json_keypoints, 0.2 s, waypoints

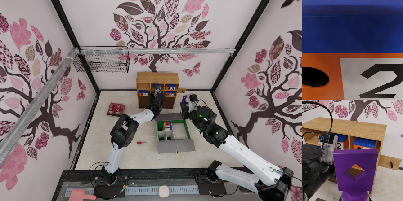R 320 -125 334, 93 32 -19, 33 -95 1, 20. L 535 8 194, 98 -4 -22, -4 -100 0, 64. Camera -112 77 890, 64 -2 -77, -2 -100 1
{"right": {"points": [209.1, -163.4, 357.4, 314.0, -106.4, 334.3, 327.0, -144.1, 334.5]}, "left": {"points": [417.7, 12.7, 220.4, 533.2, -33.7, 194.6, 536.3, 50.3, 194.2]}}

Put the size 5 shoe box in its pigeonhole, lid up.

{"right": {"points": [209.0, -163.4, 357.3, 314.7, -108.6, 334.2, 326.2, -141.9, 334.4]}, "left": {"points": [417.8, 11.8, 219.8, 533.1, -40.4, 193.0, 536.1, 56.7, 192.7]}}
